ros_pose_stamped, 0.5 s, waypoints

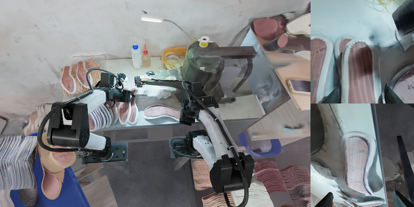R 156 -178 100, 29 20 -94, -94 25 -23, 75. L 300 105 77, 41 -48 -78, -38 -86 33, 55. Camera -187 -16 838, 49 -3 -87, -7 -100 0
right_pose: {position: {x: 0.1563, y: -0.1776, z: 0.1001}, orientation: {x: -0.613, y: 0.770, z: -0.011, w: 0.178}}
right_gripper: {position: 0.0754}
left_pose: {position: {x: 0.3003, y: 0.1047, z: 0.0771}, orientation: {x: 0.931, y: -0.146, z: 0.254, w: 0.218}}
left_gripper: {position: 0.0547}

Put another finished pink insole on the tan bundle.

right_pose: {position: {x: 0.1565, y: -0.1778, z: 0.0998}, orientation: {x: -0.613, y: 0.770, z: -0.011, w: 0.178}}
right_gripper: {position: 0.0763}
left_pose: {position: {x: 0.3113, y: 0.0989, z: 0.1029}, orientation: {x: 0.917, y: -0.159, z: 0.283, w: 0.230}}
left_gripper: {position: 0.0397}
